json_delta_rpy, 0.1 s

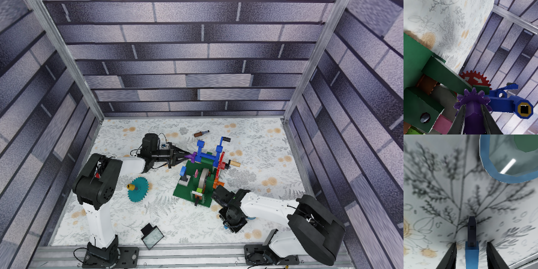R 114 -160 13, -4 6 -100, -79 -61 0, 37. L 390 25 125, 16 -95 -26, 46 -16 87, 20. Camera -115 -36 903, 63 -1 -78, -2 -100 0

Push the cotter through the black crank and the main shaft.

{"right": {"rotation": {"roll": -0.2, "pitch": 0.0, "yaw": 0.0}, "grip": 0.00}, "left": {"grip": 0.00}}
